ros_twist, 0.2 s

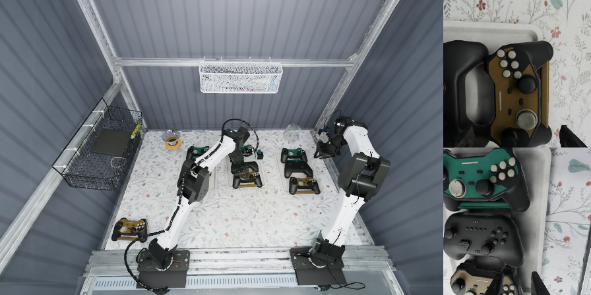R 432 -424 127, 17 16 -97, -2 -99 -16, 25. L 371 -41 98, -11 -36 -93, -99 -3 13, 77. Camera -118 78 867, 64 -1 -77, -2 -100 0

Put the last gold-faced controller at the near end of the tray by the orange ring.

right_twist: {linear: {x: 0.077, y: -0.040, z: -0.071}, angular: {x: 0.02, y: -0.13, z: 0.00}}
right_gripper: {position: 0.025}
left_twist: {linear: {x: 0.000, y: 0.000, z: 0.000}, angular: {x: 0.00, y: 0.00, z: 0.00}}
left_gripper: {position: 0.077}
